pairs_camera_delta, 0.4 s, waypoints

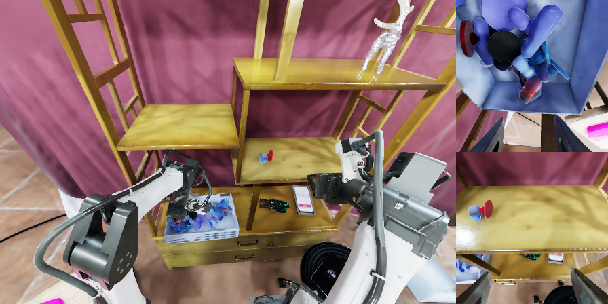R 263 69 476, -9 -19 98, 100 -3 8, 82. L -196 231 681, -29 68 67, -1 70 -71, 51. Camera 724, 3 -78 -63

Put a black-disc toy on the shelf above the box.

R: grip=+1 | L: position x=-20 y=+45 z=+41 rotation rx=-0.3 ry=+0.4 rz=-0.5 grip=-1
